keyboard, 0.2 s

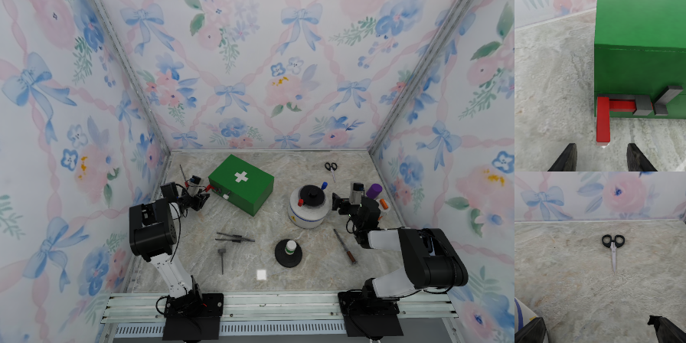R 388 796 492, -5 35 94, 100 3 4, 92. L -238 847 529, 49 51 71, 84 -4 -55, 44. Camera 902, 1 79 61, 100 -1 0

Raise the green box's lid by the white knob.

L> d3 r22 s28 k2 q2
